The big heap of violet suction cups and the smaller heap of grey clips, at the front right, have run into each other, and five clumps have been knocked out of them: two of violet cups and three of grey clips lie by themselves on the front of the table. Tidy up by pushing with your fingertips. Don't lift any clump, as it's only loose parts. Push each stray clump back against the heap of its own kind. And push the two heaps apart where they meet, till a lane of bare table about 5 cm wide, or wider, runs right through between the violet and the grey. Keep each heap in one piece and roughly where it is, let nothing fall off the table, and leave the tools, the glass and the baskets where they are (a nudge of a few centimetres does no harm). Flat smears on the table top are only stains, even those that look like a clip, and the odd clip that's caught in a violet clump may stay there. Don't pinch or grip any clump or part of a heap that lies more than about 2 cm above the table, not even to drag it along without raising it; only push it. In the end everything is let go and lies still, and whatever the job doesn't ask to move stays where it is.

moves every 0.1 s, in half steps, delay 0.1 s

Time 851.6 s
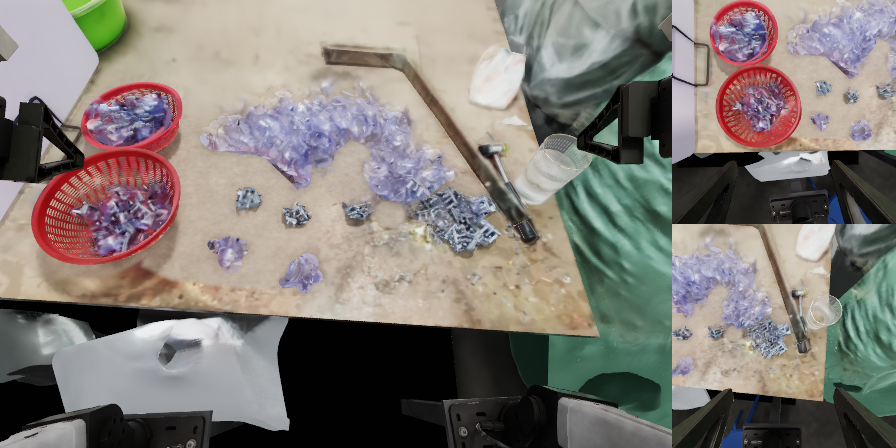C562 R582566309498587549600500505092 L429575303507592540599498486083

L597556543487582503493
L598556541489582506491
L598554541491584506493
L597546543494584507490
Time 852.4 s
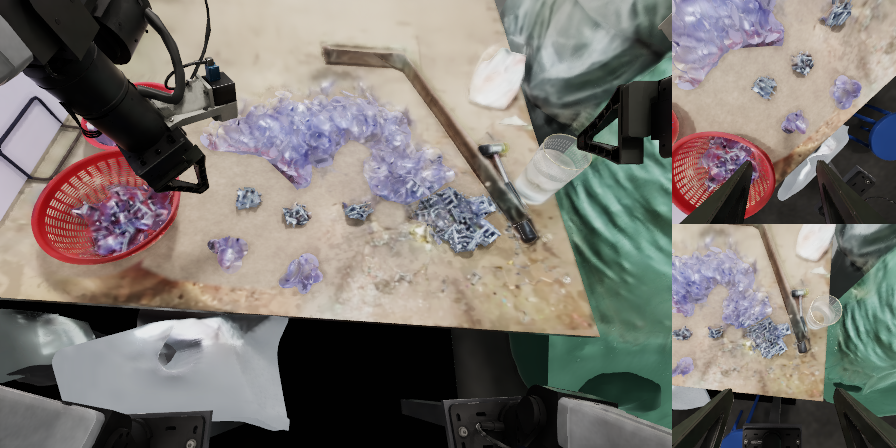C562 R582566309498587549600500505092 L460597316519598508557495418058

L593540544502584511493
L591542543503582513490
L589544543505582513493
L591546543507584516491
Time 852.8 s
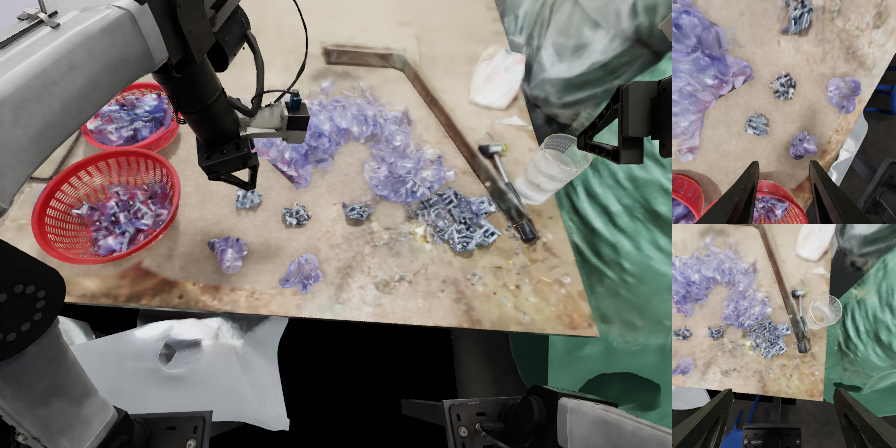C562 R582566309498587549600500505092 L476606322514599498519496402046

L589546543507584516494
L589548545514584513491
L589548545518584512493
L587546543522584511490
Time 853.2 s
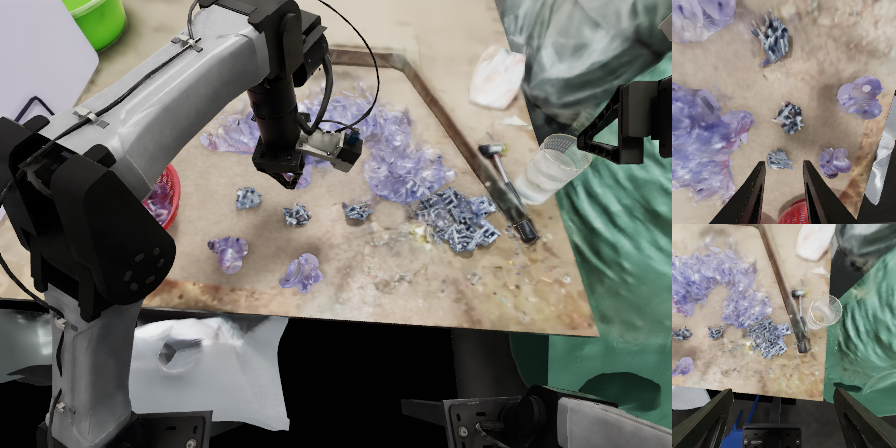C562 R582566309498587549600500505092 L491616328505600497478498403034

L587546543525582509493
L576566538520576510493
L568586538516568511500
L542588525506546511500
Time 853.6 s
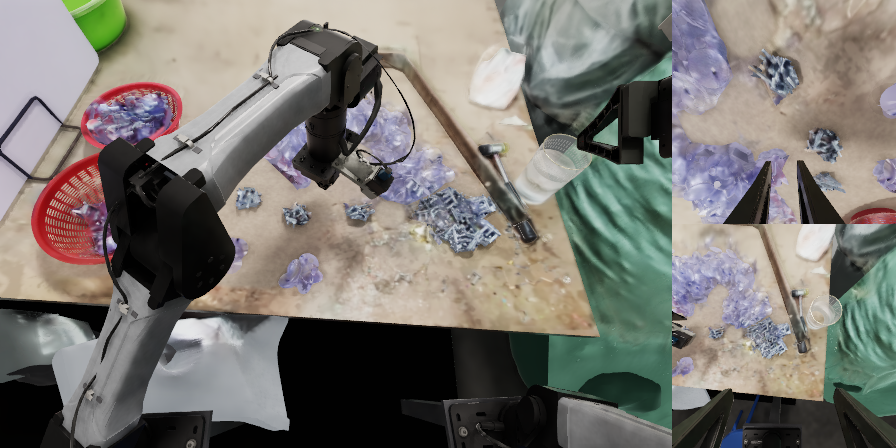C562 R582566309498587549600500505092 L504627333500600506443504418024

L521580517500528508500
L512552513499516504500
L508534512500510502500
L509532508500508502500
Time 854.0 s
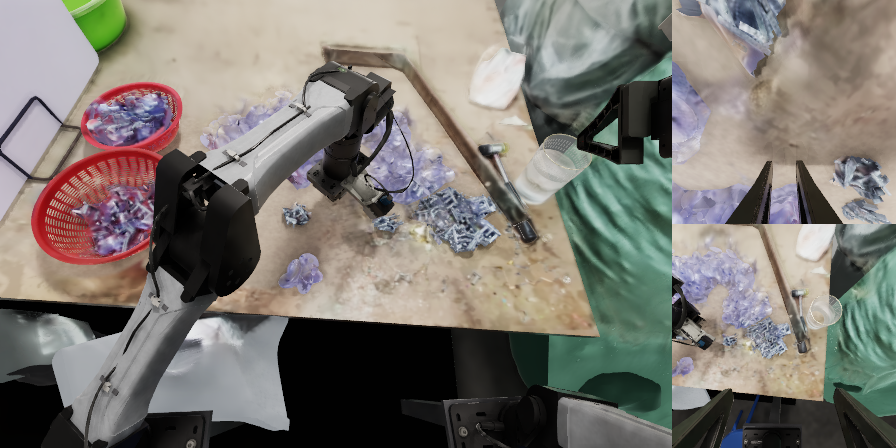C562 R582566309498587549600500505092 L506639334495600504435500424024

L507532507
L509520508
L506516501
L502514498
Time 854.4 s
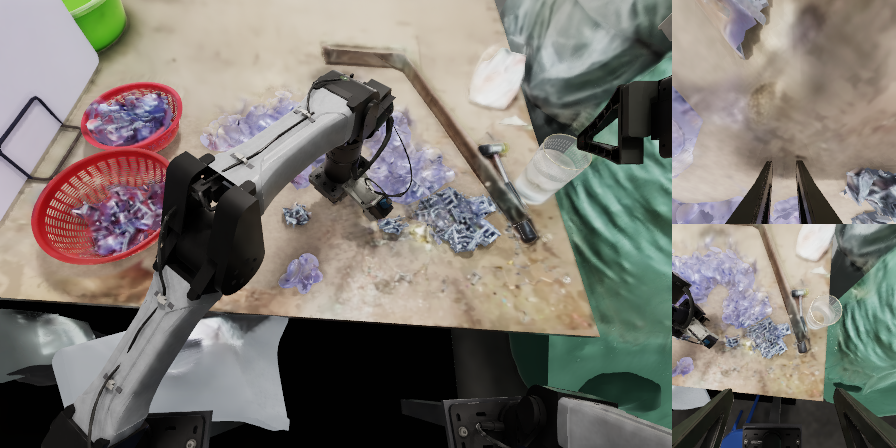C562 R582567309498587549600500505092 L506641335495600505434500424024

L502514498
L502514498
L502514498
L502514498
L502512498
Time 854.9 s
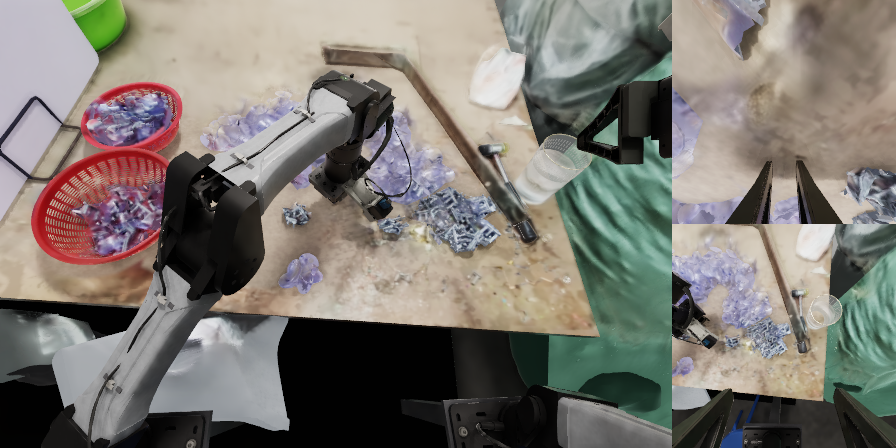C562 R582567309498587549600500505092 L506641335495600505433500425024

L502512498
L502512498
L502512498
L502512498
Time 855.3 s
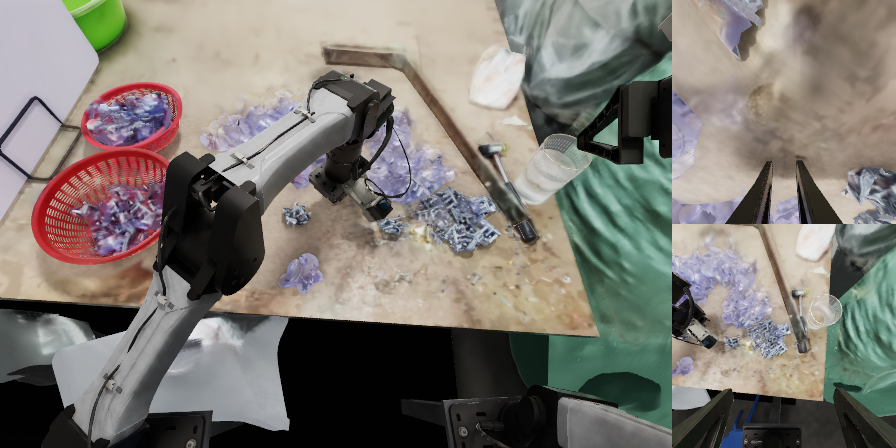C562 R582567309498587549600500505092 L506641335495600505433500426024

L502512498
L502498498
L502484498
L525484489500500498500
L549484481506500493500
L570484469508500491500
L584486458506500489500
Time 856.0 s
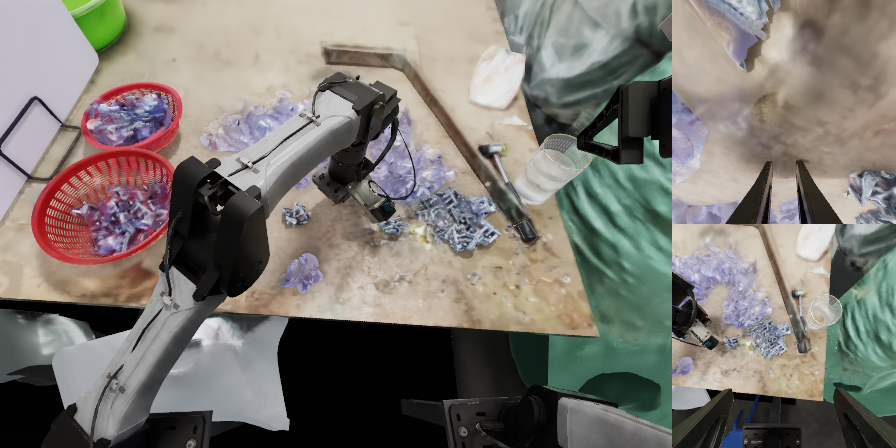C562 R582567309498587549600500505092 L510641335494600508431502427024

L591486447503498486500
L592488441499498485500
L580490439495496485500
L500500500500500500500
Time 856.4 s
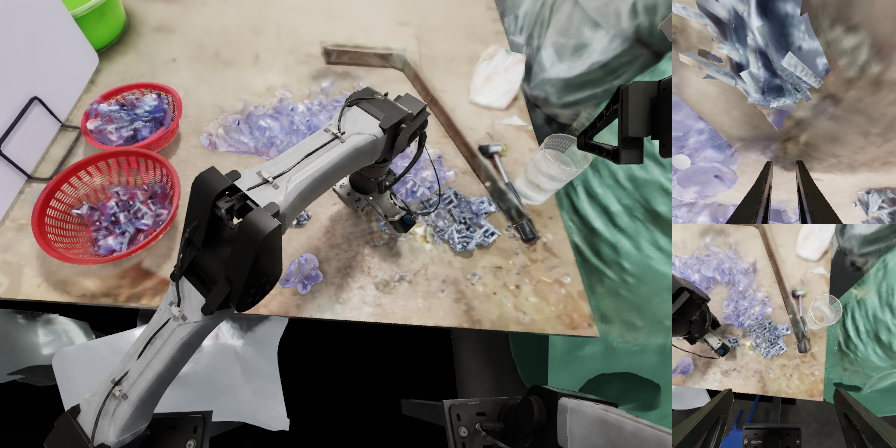C562 R582567309498587549600500505092 L517641332495599514430506429024

L500500500
L482500509
L484500507
L489500504
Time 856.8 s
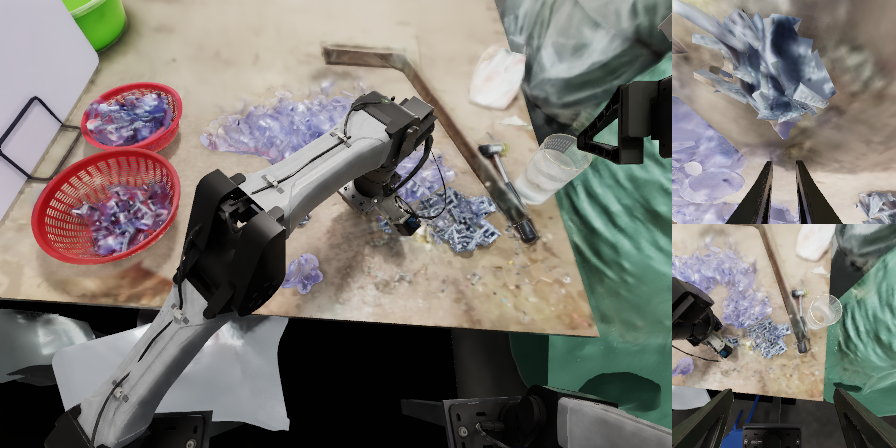C562 R582567309498587549600500505092 L519641332494599516429507430023

L489486504
L489472506
L503472496496496491500
L519474490497494483500
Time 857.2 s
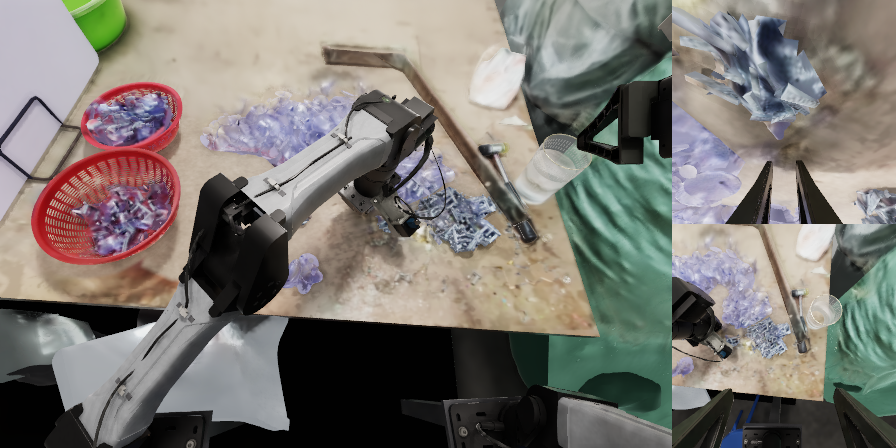C562 R582567309498587549600500505092 L518641331493599514428504430023

L527478477494492480500
L540480465488490477500
L545484458488490479500
L556488448488492481500
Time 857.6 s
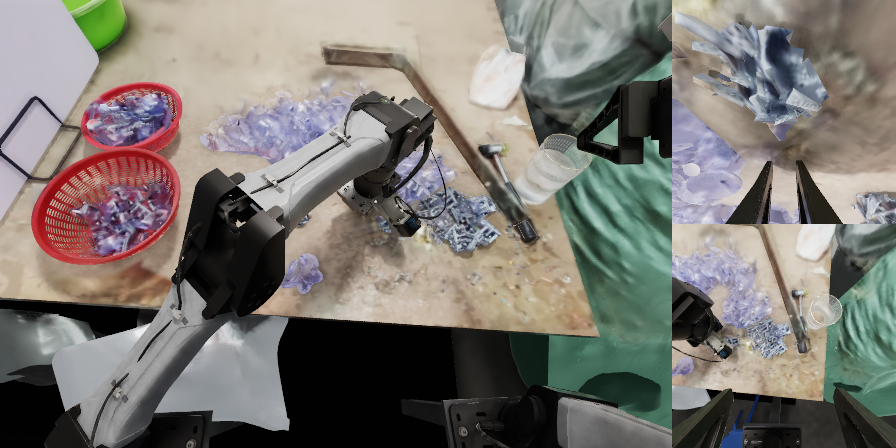C562 R582567309498587549600500505092 L519641331496599514431507428023

L569488435487496483500
L577488424487498483500
L583488417489492483500
L578488418491482484500
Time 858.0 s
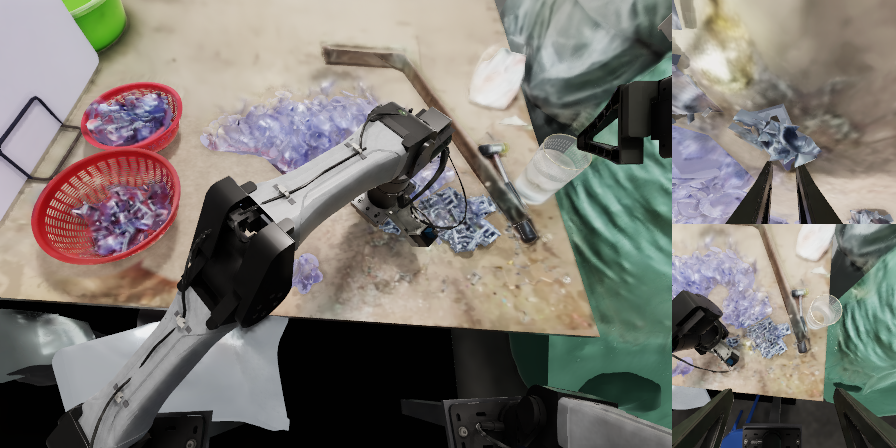C562 R582567309498587549600500505092 L529641323500599514432510428023

L581488413490470481500
L587488406488464479500
L589486406487450475500
L586486410485436472500
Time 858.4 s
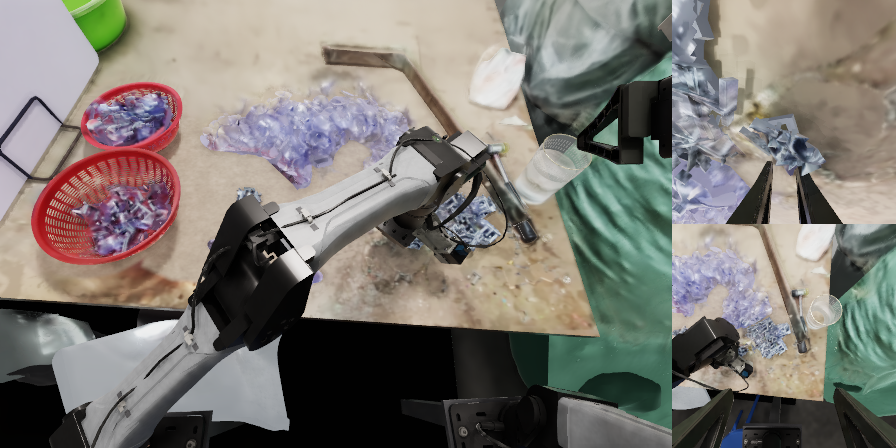C562 R582567309498587549600500505092 L541641312505599516445516418023

L573486423482426470500
L565486434480418469500
L552486445478416469500
L549488449477414471500
